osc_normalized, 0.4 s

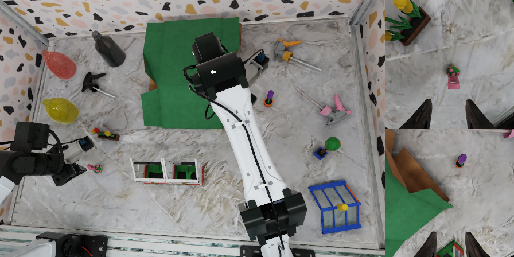R 396 -201 199, 20 -16 -97, -67 -74 -1, 37. L 243 272 105, 13 -12 -98, -80 -60 -3, 41. Camera 146 -210 844, 27 18 -95, 4 -98 -17

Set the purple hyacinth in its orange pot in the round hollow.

[0.173, -0.210, -0.095, -0.007, -0.012, -0.189, 0.19, 0.000, -0.011, -0.020, 0.005, 0.018, -0.041, 0.10]
